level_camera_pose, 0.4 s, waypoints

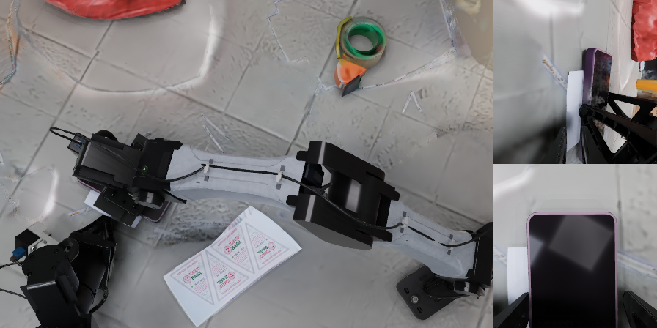R -201 932 233, -35 91 21, 48 -2 88, 89. L -235 922 153, 10 59 80, 23 -80 56, 16. Camera 950, 0 96 27, 100 0 0
R450733308465591521548498588089 L441730288510559580523420556016

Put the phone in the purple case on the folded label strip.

R448721309467592520551500586092 L442719285511567574529427562016
